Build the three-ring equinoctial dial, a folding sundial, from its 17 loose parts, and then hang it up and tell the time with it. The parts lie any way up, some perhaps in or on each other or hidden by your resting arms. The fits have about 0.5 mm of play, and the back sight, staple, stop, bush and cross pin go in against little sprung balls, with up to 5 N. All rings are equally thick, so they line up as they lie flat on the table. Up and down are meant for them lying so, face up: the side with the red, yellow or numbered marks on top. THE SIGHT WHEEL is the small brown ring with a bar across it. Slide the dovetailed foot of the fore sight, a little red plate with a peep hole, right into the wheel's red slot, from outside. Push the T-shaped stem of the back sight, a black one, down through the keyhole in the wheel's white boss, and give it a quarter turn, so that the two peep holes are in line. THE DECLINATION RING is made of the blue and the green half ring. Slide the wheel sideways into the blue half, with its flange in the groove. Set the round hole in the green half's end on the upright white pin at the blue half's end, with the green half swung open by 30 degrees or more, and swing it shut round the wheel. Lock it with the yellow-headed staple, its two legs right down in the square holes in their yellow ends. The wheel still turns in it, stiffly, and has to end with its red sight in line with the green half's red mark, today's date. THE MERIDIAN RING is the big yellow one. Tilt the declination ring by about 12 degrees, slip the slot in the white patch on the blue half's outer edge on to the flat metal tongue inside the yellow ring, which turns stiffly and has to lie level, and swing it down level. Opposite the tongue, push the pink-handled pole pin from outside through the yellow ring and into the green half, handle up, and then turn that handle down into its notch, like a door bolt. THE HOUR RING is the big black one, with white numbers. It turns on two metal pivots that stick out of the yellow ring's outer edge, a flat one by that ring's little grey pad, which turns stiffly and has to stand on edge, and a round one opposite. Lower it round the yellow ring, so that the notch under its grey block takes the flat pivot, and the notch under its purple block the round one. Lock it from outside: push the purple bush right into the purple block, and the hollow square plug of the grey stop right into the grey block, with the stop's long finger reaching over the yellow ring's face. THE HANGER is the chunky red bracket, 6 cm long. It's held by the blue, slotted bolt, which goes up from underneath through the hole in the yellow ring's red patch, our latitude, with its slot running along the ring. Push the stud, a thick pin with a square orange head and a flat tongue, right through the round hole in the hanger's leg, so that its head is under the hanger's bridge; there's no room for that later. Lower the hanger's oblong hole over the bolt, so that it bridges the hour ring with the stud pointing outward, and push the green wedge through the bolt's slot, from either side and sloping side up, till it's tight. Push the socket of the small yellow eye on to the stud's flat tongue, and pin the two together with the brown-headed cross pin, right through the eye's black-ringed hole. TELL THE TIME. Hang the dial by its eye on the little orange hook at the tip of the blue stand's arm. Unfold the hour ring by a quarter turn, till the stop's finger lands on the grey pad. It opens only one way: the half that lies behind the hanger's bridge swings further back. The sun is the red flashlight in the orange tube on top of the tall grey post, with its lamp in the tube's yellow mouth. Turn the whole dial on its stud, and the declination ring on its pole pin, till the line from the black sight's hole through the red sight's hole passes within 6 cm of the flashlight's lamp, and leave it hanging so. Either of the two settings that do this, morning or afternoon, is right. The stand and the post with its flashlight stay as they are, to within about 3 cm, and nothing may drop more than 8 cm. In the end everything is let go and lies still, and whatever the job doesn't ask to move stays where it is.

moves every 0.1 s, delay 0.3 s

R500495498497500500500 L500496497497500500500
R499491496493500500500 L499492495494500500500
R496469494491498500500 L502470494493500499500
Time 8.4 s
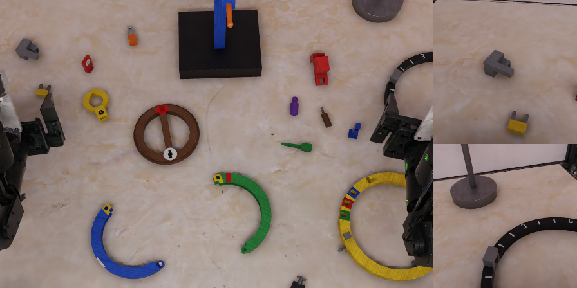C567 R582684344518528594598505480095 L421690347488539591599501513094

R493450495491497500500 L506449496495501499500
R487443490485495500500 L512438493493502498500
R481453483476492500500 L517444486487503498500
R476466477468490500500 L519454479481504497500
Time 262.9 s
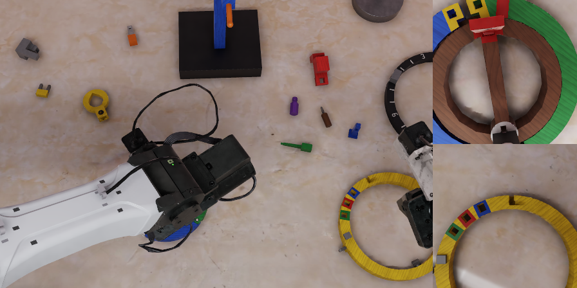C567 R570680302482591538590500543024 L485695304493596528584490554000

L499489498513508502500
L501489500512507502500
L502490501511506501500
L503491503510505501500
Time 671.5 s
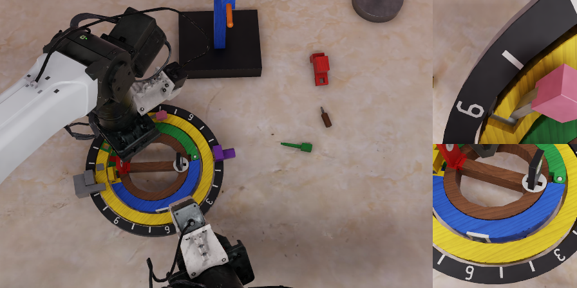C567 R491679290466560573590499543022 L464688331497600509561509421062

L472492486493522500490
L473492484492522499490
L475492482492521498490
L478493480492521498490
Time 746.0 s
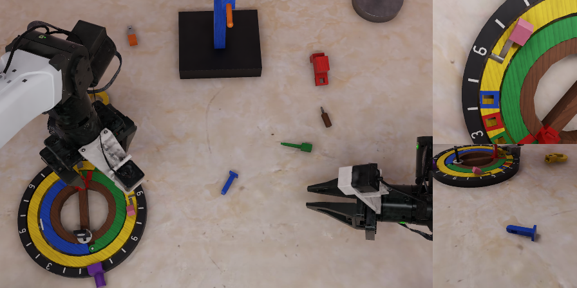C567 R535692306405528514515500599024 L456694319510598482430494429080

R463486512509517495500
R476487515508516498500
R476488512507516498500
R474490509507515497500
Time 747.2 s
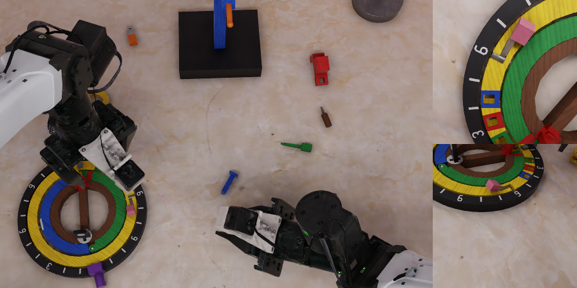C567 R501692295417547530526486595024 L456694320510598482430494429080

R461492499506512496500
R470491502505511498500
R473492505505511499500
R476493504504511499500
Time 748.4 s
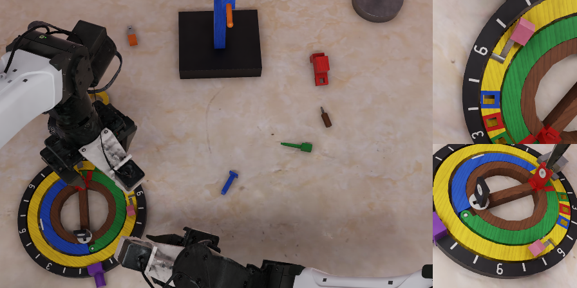C567 R475691287428556542533474591024 L456694320510598482430494429080

R485490503503505504500
R485490504503505504500
R486490504502504504500
R489491504502504505500
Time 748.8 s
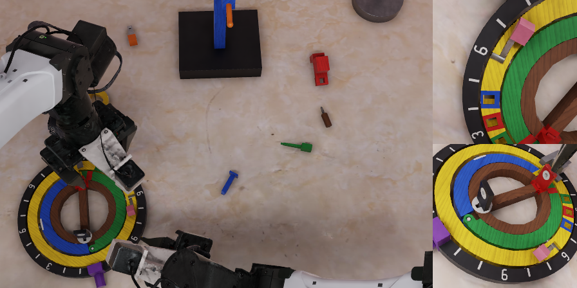C567 R473691287430557543533472590024 L456694320510598482430494429080

R491491505502504505500
R492491505502504505500
R492491505502504505500
R492491505502504505500
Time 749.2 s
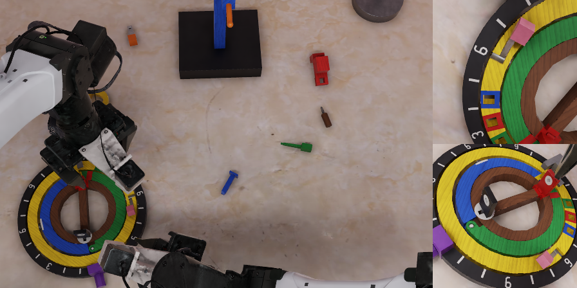C567 R471691286431557544534472590024 L456694320510598482430494429080

R492491504502503505500
R493491504502502505500
R495493502501501504500
R497495501
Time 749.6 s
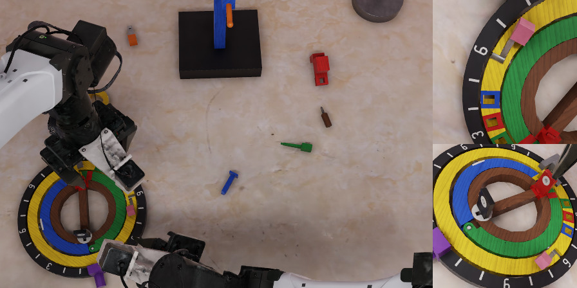C567 R471691287431556546536471589024 L456694320510598482430494429080

R499498500
hold
hold
hold
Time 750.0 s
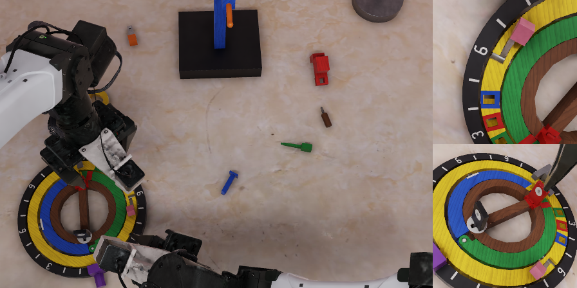C567 R469689288430553548538471588024 L456694320510598482430494429080

hold
L499501500500496501460
L499502499499491502460
L498501497499484504465
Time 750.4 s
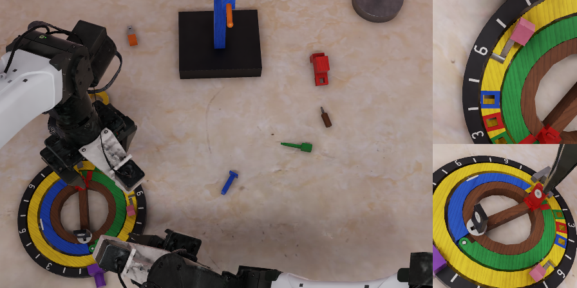C567 R469689288430553548538471588024 L456694320510598482430494429080

L498501495499480505485
L496500494499476506492
L495500492499475506500
L494498492500474506500
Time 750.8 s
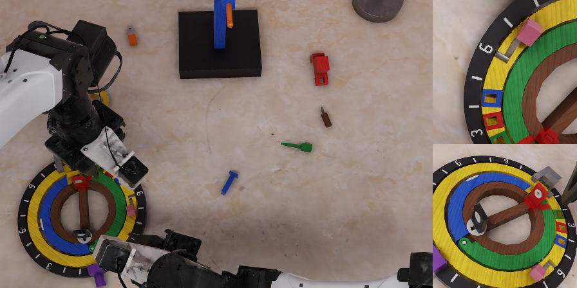C567 R469689288430553548538471588024 L456694320510598482437493423031

L494495493501473507500
L494493494502473507500
L494494494502473507500
L494495493502473506500
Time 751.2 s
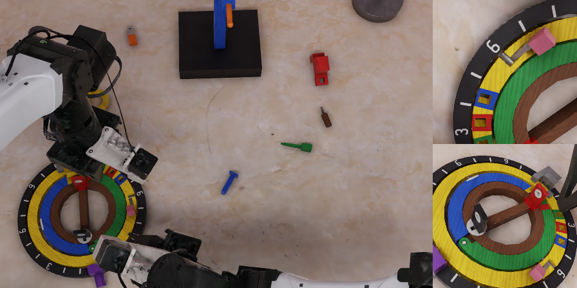C567 R469689288430553548538471588024 L455695318509598482457487410027

L494495493502473506500
L494495494502473506500
L494495494503473506500
R505503502497504498500 L494495494503473506500
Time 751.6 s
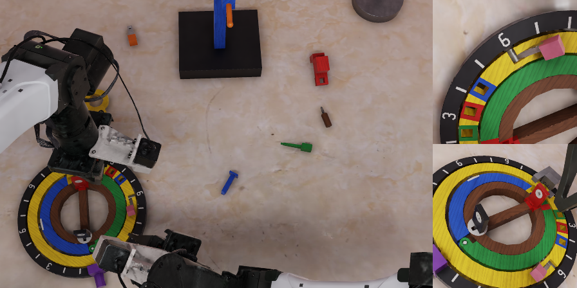C567 R469689288430553548538472588024 L454695317508598483483485403027

R508506504494509496500 L494495494503473506500
R511506506491514496500 L494495495503473506500
R512502509489519496500 L494495495503473506500
R512499511489522497500 L494496495503473506500
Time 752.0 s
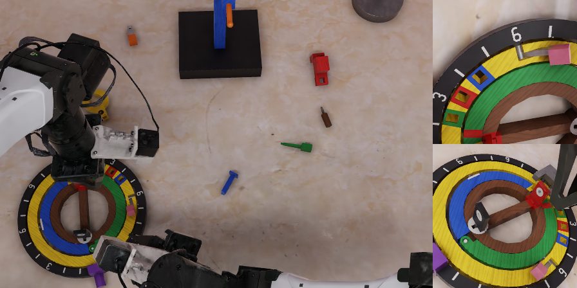C567 R470690287431554547538472588024 L453694315507599485509484402027

R514499511488525497500 L494495495503473506500
R516500511489526497500 L494496495503472505500
R518502511490527496500 L493496495504472505500
R519504512491528496500 L493496495504472505500
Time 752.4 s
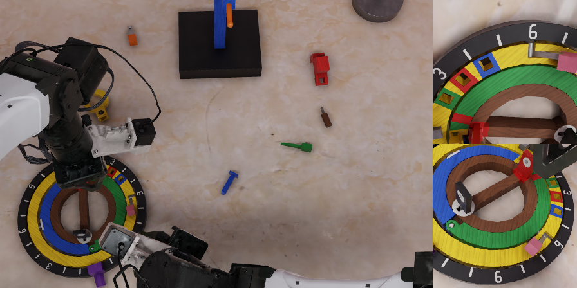C567 R472692289441563551551480584024 L452694314506599487535485408027

R520506512492528495500 L493495496504472505500
R522508513493529495500 L494495497504473505500
R523508513494529495500 L494496496504473505500
R524507514496530495500 L493497496504473505500
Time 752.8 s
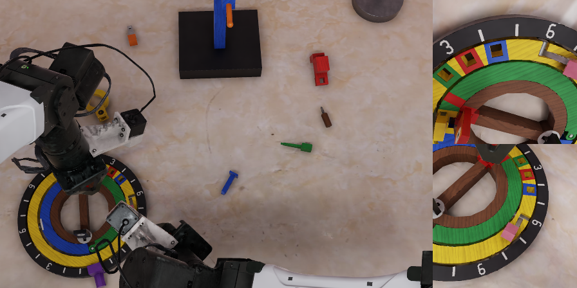C567 R475691292454569556569488571024 L451693312505599488559487420027

R524506515498530495500 L493497496504472505500
R525505515500531496500 L493496496505472505500
R526504515502531496500 L493496496505472505500
R527503515504531496500 L493496496505472505500
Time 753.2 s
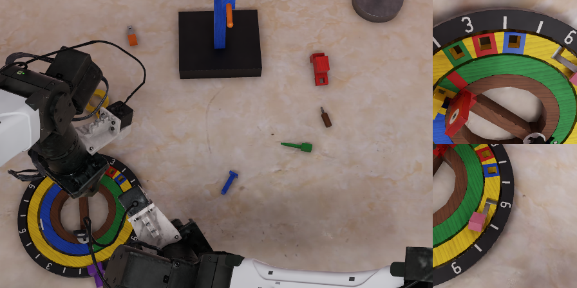C567 R479693294471575560585492552024 L450693311505599490578490438027

R527501515505530496500 L492496497505472505500
R527500516507530496500 L492497497505472505500
R528500516509529496500 L492497497505473504500
R529500518511529496500 L492497496505473504500
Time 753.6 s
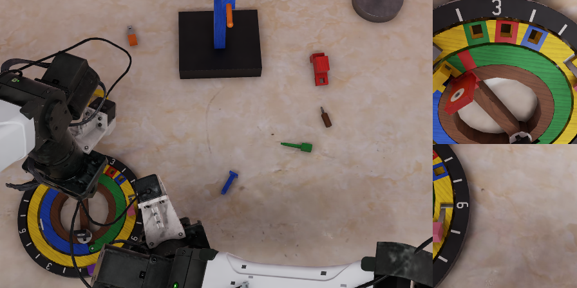C567 R483694297488576564596492528024 L450692309504600492592493461027

R531499518513529496500 L492497497505473504500
R530498519515528496500 L492497497505474504500
R530496518517527497500 L492497497505475504500
R530496518518524497500 L493498497505480504500
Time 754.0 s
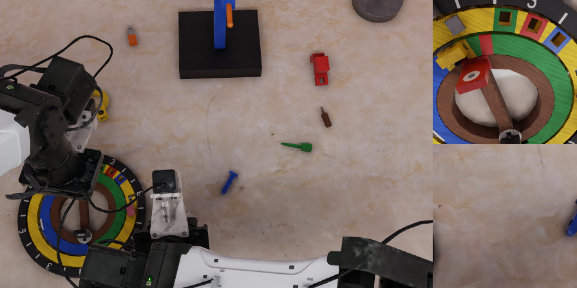C567 R487696300505574567600492501024 L449691308504600493599496486027

R529494517518521496500 L493498498505485504500
R525493515516517496500 L494498499504490504500
R521492514515513496500 L494498500504494503500
R519492512514511495500 L494499501504497503500
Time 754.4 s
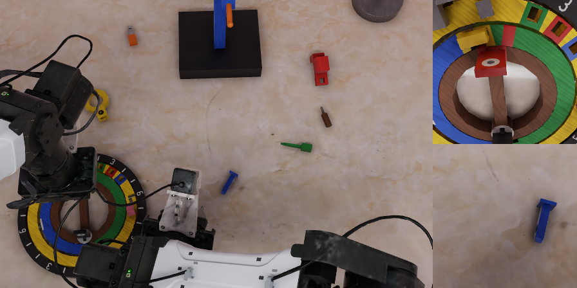C567 R493698304522566571597494475024 L448691307503600495600497509027

R518493512514509495500 L494499500504498503500
R517493511513508494500 L494499500504499503500
R517493510512507494500 L495498501504499503500
R515493510511506493500 L497499501503500502500
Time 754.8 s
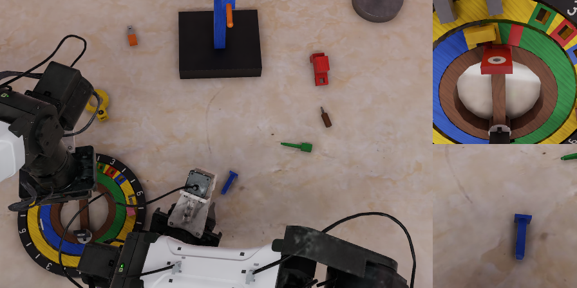C567 R496698306531559574592499462024 L448691306503600496599498515027

R513493509509504493500
R511492508507502492500
R510491506505501492500
R509491506504500492500
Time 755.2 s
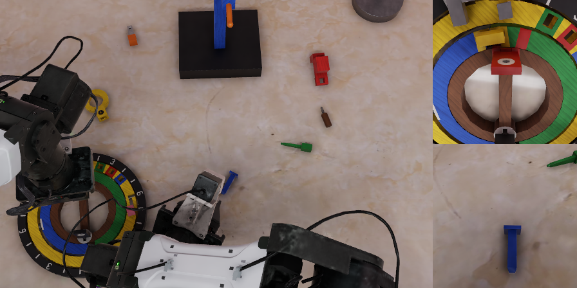C567 R498699307536555576589503455024 L447690307501600499599499516027

R509492505504500492500
R509493505504500491500
R508494504503499492500
R506496503502499494500
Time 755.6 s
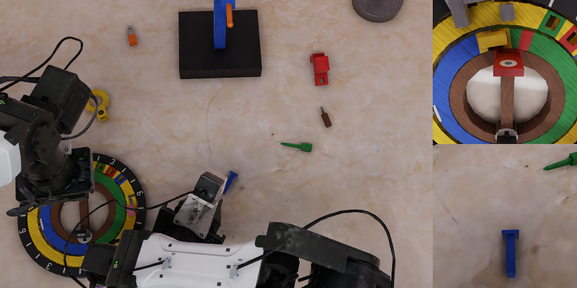C567 R499699308538553576588505453024 L446691307500600500599500516027

R504496501501499496500
R503498500
hold
hold
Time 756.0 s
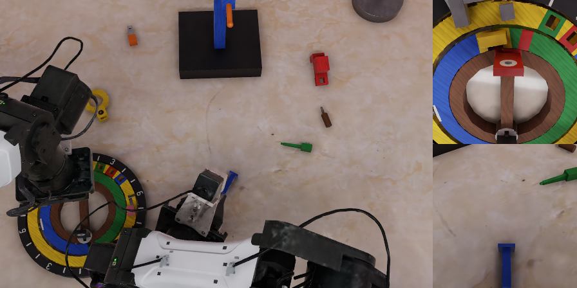C567 R501697309540548578588501453024 L446691307500600500599500516027

hold
hold
hold
hold
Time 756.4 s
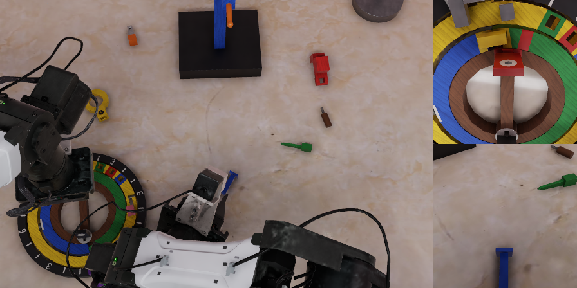C567 R501697309541547578589500454024 L446691307500600500599500516027

R500510500499501501500
R498519502499502501500
R499526504
R499530506499503501500
R500524508500502503500
R500518509500502503500
R500512509500501504500 L501508502
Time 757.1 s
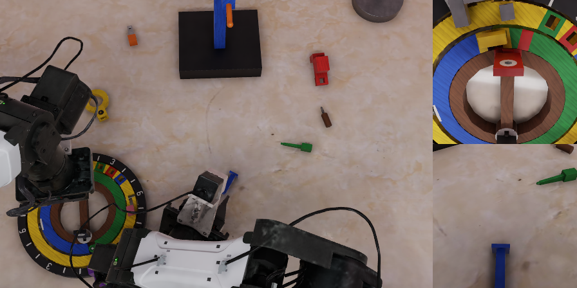C567 R502701310543546578588498453024 L446691307500600500599500516027

R500510509 L502517503
R501509509 L502525503
R500508509 L502530504
R499506509 L502530504
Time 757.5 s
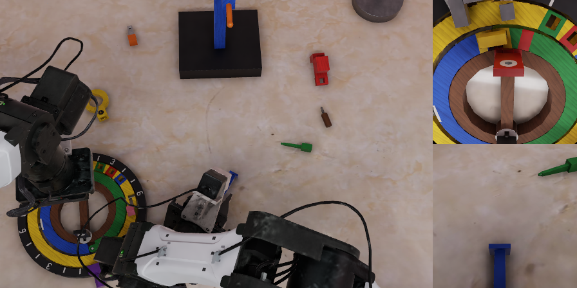C567 R503706312544547577587499451024 L446691306500600500599500516027

R499505509 L502527505
R498502507 L502518506
R496500505 L503515507
R495501502 L502514506
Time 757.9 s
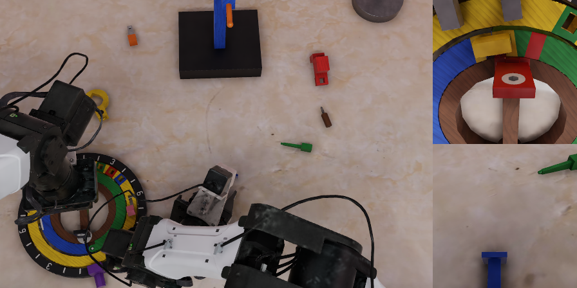C567 R505709315544547576587498451024 L446699305499600499599501516027

R495501502500500503500 L501515503
R496501501500500503500 L501515502
R496501501500500503500 L501511502
R496501501500501503500 L501511503
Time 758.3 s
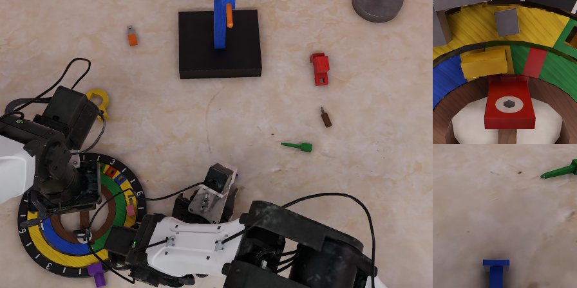C567 R505709316544546577587498451024 L446703306500600500599500516027

R497500501 L501512501
R498500500 L501511501
R498500500 L500512500
R498500500 L500512500
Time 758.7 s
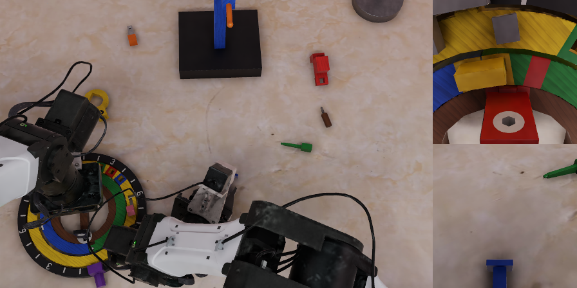C567 R505709316543546577588498452024 L446705307500600501599500516027

L500511499
L500509500
L501506501
L501506501
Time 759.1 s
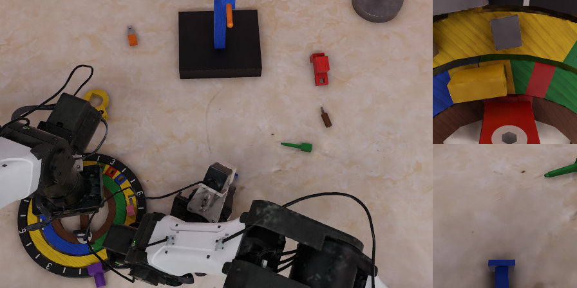C567 R505709316543547577587499451024 L446708306500600501599500515027

L500505500
L500505500
L500504500
L500502500
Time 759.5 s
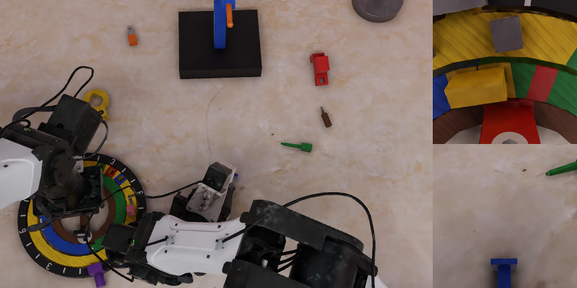C567 R504709316543547577587500451024 L446708307500600501599499515027

hold
hold
hold
R500500499500499499476 L500500500499500501474
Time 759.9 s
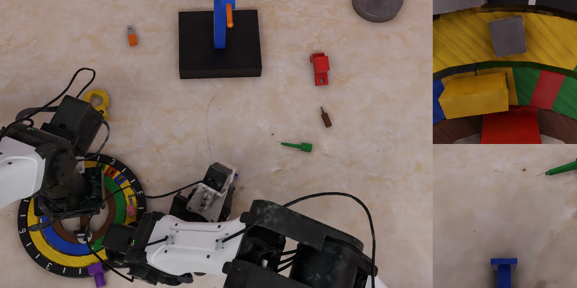C567 R504709316543548577587500451024 L446709306500600500599500515027

R500500499500499499476 L500500500499500501474
R501500499499499499492 L500500501499500501489
R501500500499500499494 L500499501500500500489
R501500500500500500494 L500499500500500500489
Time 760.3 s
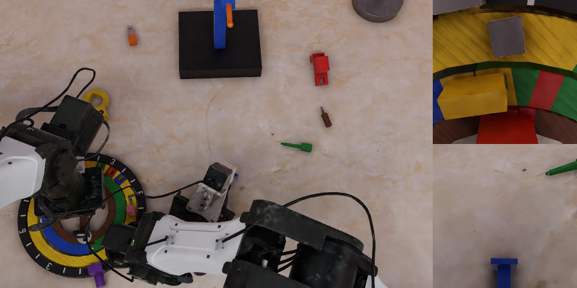C567 R504709316543547577587500451008 L446710306500600500599500515012

R500500499500500500494
R500500499
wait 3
R501494500499500499494
R502489499
R501480499498500500494
R498471499498499502494
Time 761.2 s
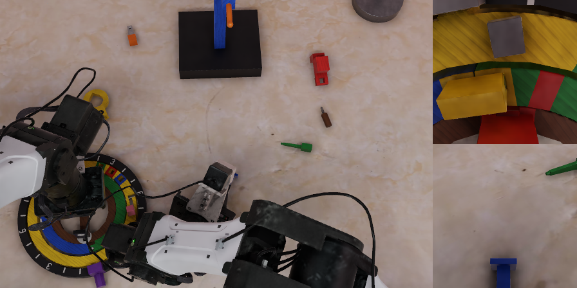C567 R504709316543547577587500451007 L446709306500600499599500515012

R503468500494500506494
R509470500491500509494
R518476500485501511494
R521484501482502514494
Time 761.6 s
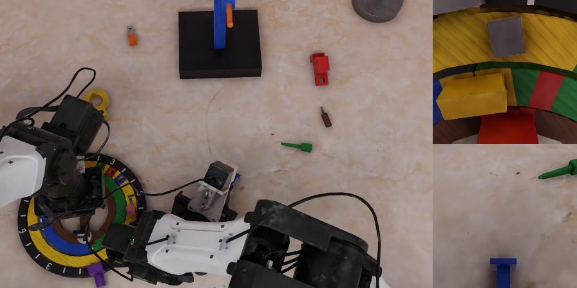C567 R505706315544550575587498451007 L446709306500600499599500515012

R515489501480502516494
R510492501479501518494
R504494501479500518494
R502495501479500518494
